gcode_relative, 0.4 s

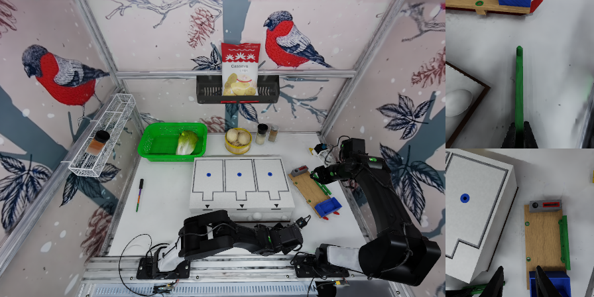R 300 -316 214, 43 22 -88, 34 -94 -7, 34. L 116 -209 32, 34 -62 -71, -87 -49 0, 7. Camera -113 78 878, 65 -1 -76, -1 -100 0

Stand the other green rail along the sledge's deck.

T1 G91 G1 X0.0 Y42.5 Z15.7 A22.2 B12.5 C-0.4 S34.1
T2 G91 G1 X8.6 Y-4.3 Z66.0 A-10.6 B7.2 C5.0 S0.0
